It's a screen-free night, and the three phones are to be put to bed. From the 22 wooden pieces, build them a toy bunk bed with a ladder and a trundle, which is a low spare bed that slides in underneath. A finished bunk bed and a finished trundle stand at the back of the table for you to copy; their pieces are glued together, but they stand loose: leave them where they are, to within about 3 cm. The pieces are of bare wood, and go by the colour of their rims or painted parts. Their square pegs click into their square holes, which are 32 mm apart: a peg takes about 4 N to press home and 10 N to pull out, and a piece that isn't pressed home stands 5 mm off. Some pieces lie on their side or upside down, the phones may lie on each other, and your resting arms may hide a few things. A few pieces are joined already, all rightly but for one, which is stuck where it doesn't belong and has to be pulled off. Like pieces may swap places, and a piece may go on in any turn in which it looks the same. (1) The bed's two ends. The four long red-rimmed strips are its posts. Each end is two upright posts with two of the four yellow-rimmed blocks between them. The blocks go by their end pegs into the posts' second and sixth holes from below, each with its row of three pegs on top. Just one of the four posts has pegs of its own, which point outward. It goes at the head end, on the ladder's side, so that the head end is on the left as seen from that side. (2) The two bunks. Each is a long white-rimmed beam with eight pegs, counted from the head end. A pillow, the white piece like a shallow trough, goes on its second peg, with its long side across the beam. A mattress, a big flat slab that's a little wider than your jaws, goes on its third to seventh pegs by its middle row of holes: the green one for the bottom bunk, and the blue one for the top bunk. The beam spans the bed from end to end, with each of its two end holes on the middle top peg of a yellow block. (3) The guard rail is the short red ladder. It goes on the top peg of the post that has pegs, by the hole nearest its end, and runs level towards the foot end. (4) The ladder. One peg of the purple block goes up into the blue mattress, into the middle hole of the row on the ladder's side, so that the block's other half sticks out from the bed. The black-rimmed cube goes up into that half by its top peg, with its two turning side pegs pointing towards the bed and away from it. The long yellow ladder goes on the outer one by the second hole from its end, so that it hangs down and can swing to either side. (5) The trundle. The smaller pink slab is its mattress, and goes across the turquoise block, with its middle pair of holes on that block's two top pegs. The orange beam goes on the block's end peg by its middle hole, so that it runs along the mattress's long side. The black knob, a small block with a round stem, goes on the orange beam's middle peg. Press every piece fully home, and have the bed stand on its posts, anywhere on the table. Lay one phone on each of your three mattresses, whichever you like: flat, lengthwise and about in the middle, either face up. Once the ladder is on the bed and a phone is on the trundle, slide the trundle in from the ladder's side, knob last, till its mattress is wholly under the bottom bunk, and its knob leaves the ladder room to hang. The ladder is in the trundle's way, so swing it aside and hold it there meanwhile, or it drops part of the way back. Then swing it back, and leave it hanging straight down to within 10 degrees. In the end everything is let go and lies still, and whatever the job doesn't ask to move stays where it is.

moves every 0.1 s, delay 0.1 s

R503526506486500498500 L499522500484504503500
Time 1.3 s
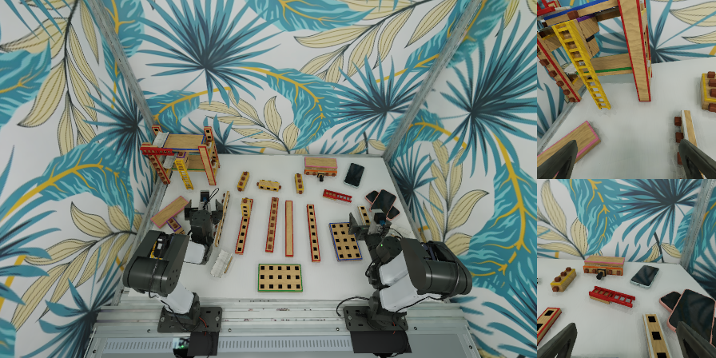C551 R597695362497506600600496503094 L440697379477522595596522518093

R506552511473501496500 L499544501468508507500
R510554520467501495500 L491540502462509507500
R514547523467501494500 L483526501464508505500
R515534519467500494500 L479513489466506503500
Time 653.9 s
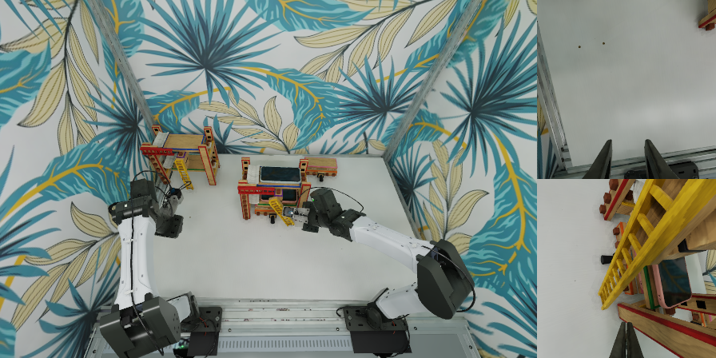C551 R532696361454573551518452586000 L427678338504595531598502482030

R483506510503501502500
R480504508503501503500
R479503507503501503500
R479502507503502503500
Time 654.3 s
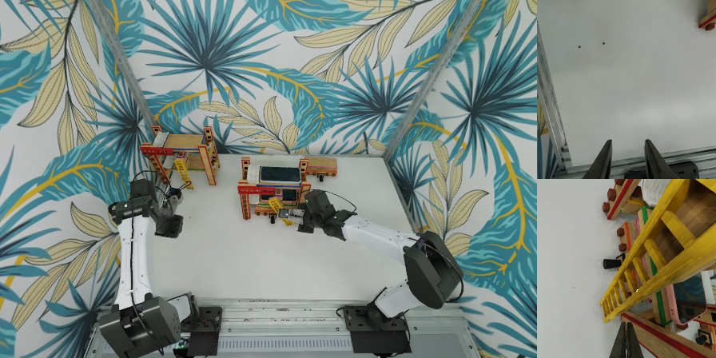C551 R528701362454573550516452586000 L427678338504595531598502482030

R479501507503503503500
R478501506503502503500
R477500506502501502500
R482495508503502503500
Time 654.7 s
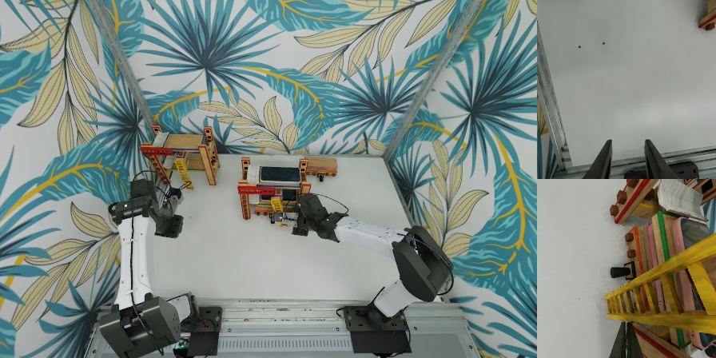C551 R524705360454575548514453587000 L427678338504595531598502482030

R486491509503502503500
R496489509503503504500
R502489509503503503500
R503490508503503503500
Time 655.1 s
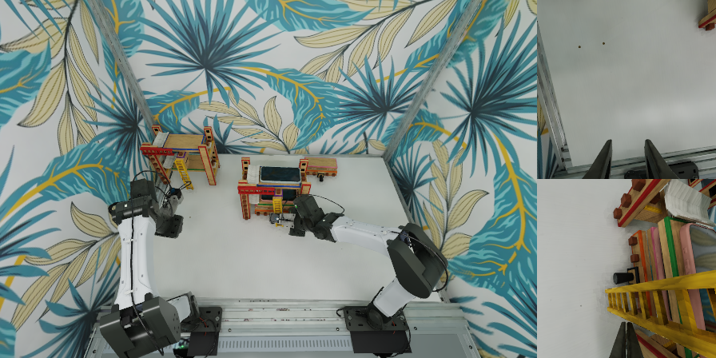C551 R522706361454575548514452587000 L427678338504595531598502482030

R506483502503502503500
R509475496503502503500
R508476495503501503500
R506482497502501503500
R504492499
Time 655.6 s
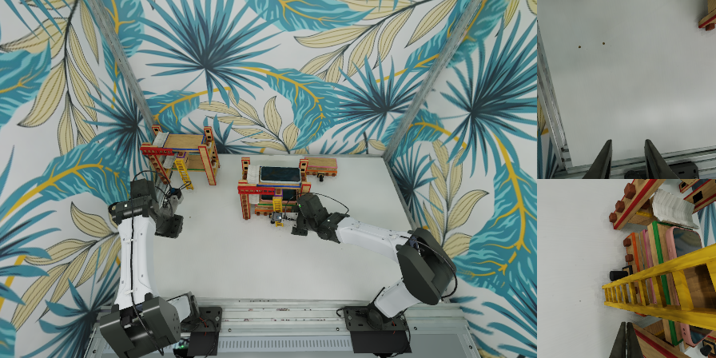C551 R524700360452572551516450585000 L427678339504595531598502482030

R503499499
R502498499
R501497500
R501497500
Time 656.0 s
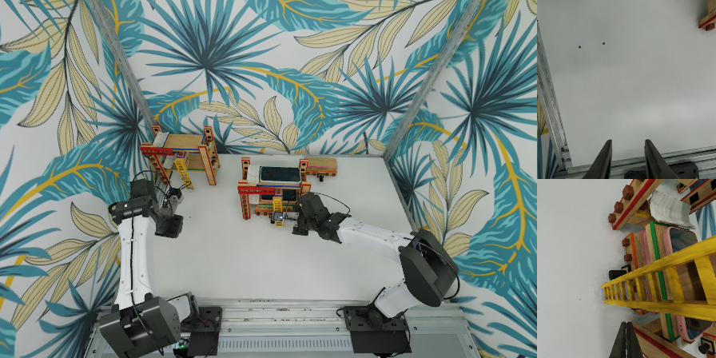C551 R524701360453572550516451586000 L427678339504595531598502482030

R501496500
R501496501
R500496501
R500498501
hold
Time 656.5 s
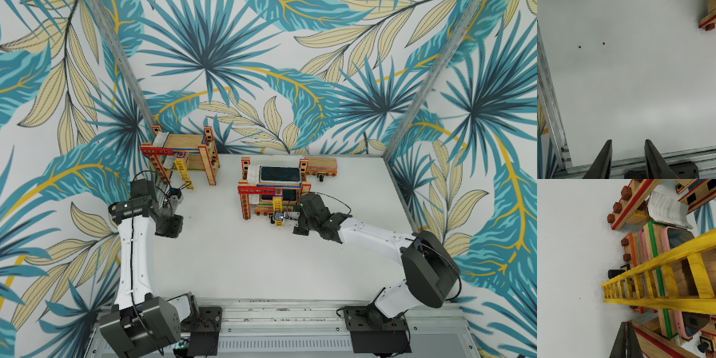C551 R525700360453572551516451585000 L427678339504595531598502482030

hold
R506496492498501499500
R513492484496501497500
R521489480494502496500
R525491479492503496500
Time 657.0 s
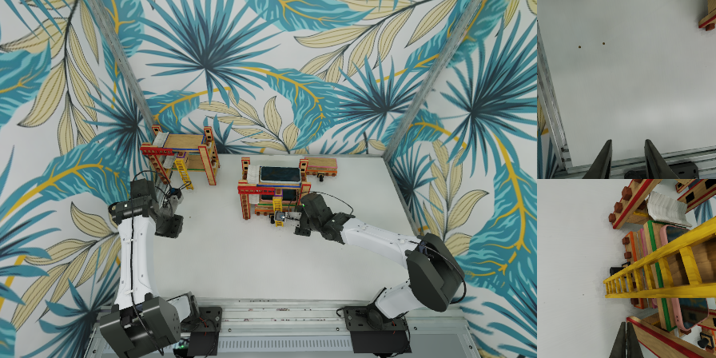C551 R527696357453573550517452586000 L427678339504595531598502482030

R539495483488508495500
R551497486486512495500
R565491486484518495500
R571484484484522497500
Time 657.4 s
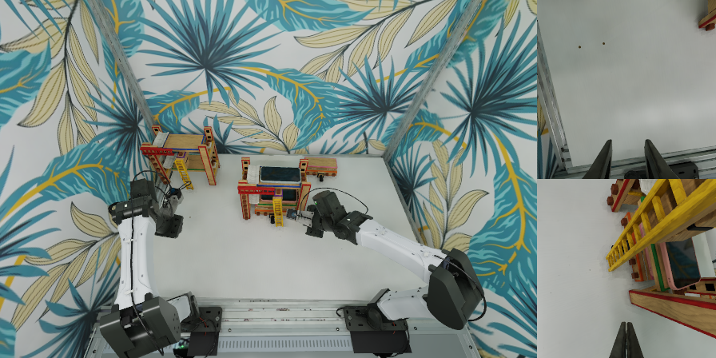C551 R542693354461579548527460588000 L427678339504595531598502482030

R572480476483524499500
R571477471483526500500
R567479465483527502500
R565481462483529503500
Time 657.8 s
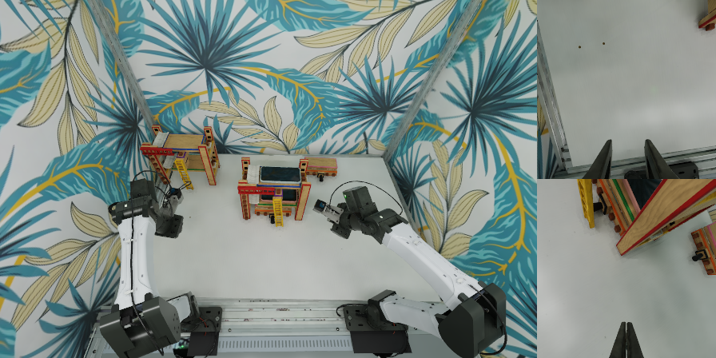C551 R566684348474584548553471580000 L427678339504595531598502482030

R559486464483530504500
R554488468484531505500
R548493477484532506500
R546496483484532507500
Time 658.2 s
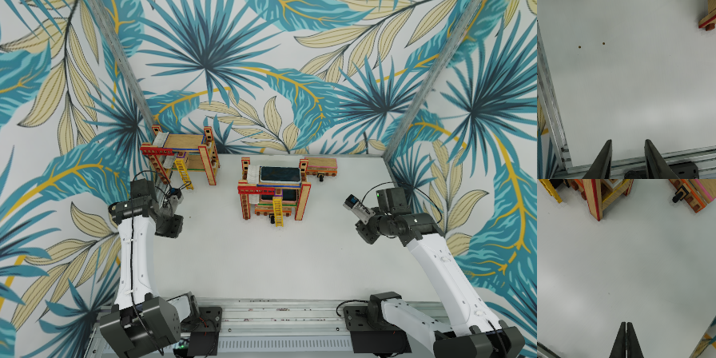C551 R585679339486589544579483558000 L427678339504595531598502482030

R543499489484532508500
R542502493483531508500
R537502495486526507500
R533500496490522506500
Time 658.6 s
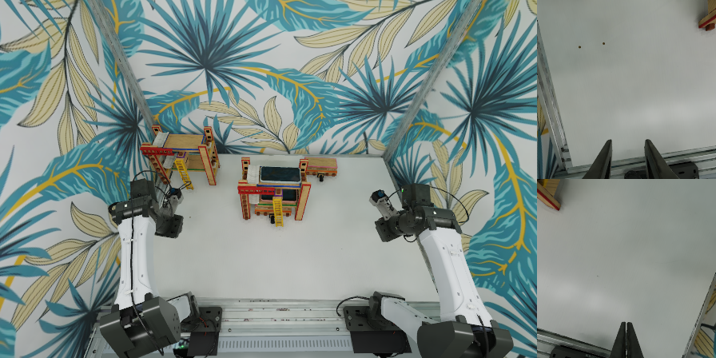C551 R601679337495594535596495527000 L427678339504595531598502482030

R518498497494513504500
R507498499496506503500
R499499500497501502500
R498499500
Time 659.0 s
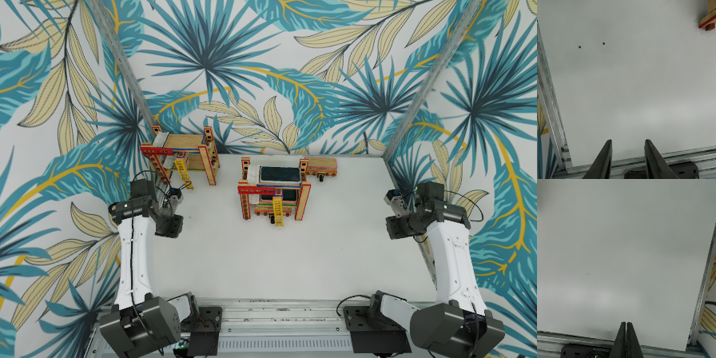C551 R606678336496595532599499515000 L427678339504595531598502482030

R498499501
R499499501
R499499502
hold
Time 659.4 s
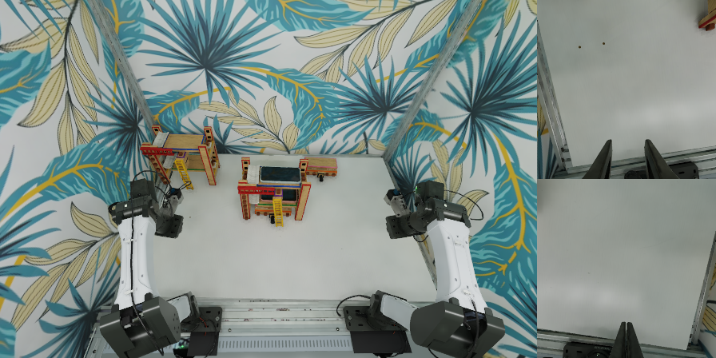C551 R606678336496595531599500515000 L427678339504595531598502482030

hold
hold
hold
hold
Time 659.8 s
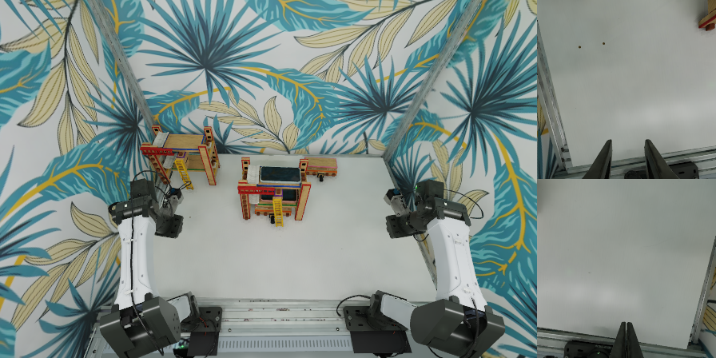C551 R606678336495595530599500515000 L427678339504595531598502482030

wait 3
R500500500501499500540 L500500500500500500540
R500500500501500500540 L500500500500500500540
R500500500500500500540 L500500500500500500540
R501500500500500499540 L500500500500500500524
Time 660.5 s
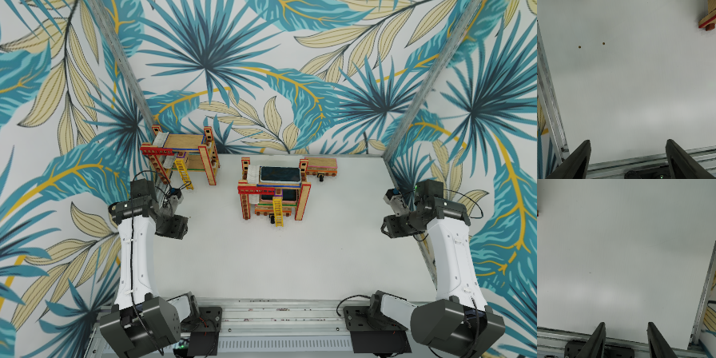C551 R605678336495595530599501515046 L427678339504595531598502482078

R501500500500500499540 L500500500500500500515
R501500500500500499529
R501500500500500499512
R501500500500500499505
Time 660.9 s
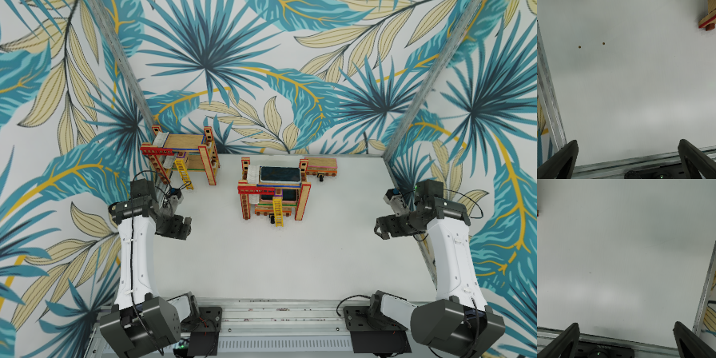C551 R605678336495595530599501515092 L427678339504595531598502482092

hold
hold
hold
hold
hold
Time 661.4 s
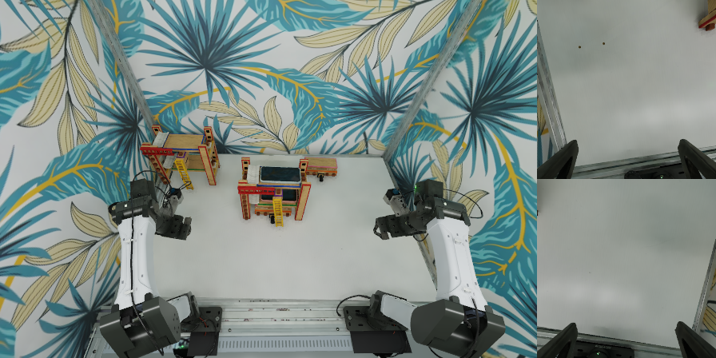C551 R606678336495595530599500515092 L427678339504595531598502482092

hold
hold
hold
hold
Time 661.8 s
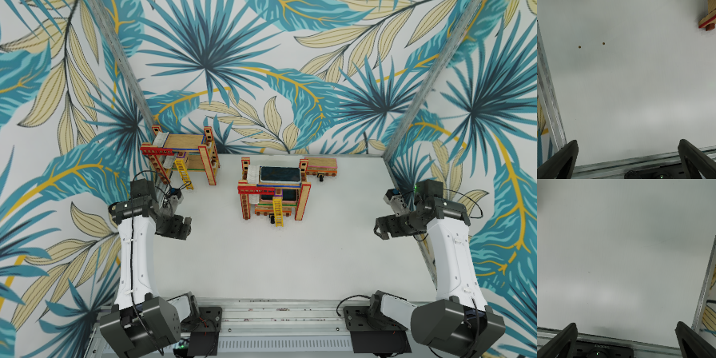C551 R606678336496595530599500515092 L427678339504595531598502482092

hold
hold
hold
hold
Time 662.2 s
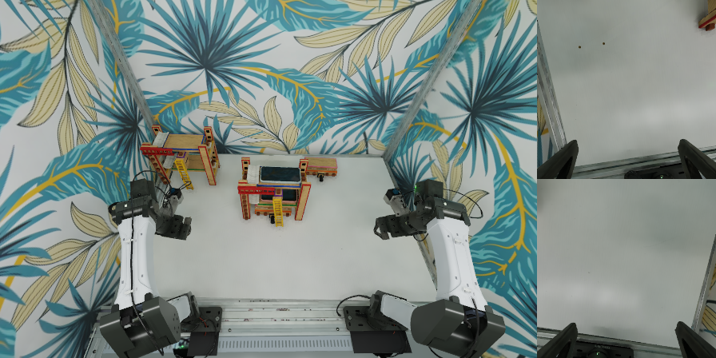C551 R606678336496595530599500515093 L427678339504595531598502482092

hold
hold
hold
hold
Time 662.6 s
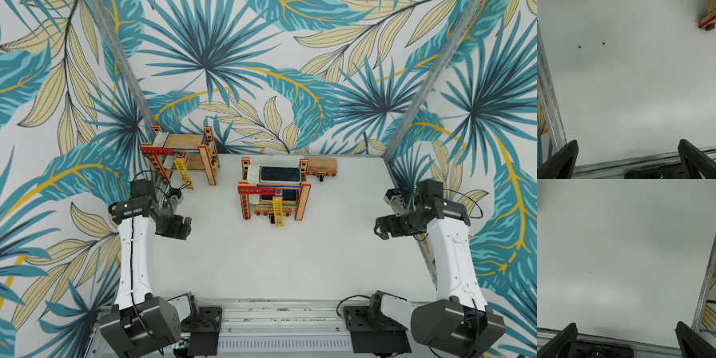C551 R606678336496595530599500515093 L427678339504595531598502482092

done
